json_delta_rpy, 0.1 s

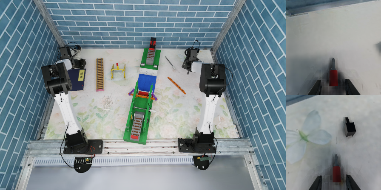R 567 -362 24, 63 -31 -71, -45 -89 -1, 36. L 594 420 16, 69 -13 -71, -20 -98 -1, 36. Camera -171 13 890, 49 -3 -87, -1 -100 2

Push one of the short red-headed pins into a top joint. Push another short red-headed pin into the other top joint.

{"right": {"position": {"x": -0.1, "y": -0.1, "z": -1.2}}, "left": {"position": {"x": 0.2, "y": 0.1, "z": -1.4}, "rotation": {"roll": -0.1, "pitch": 0.3, "yaw": 0.0}}}
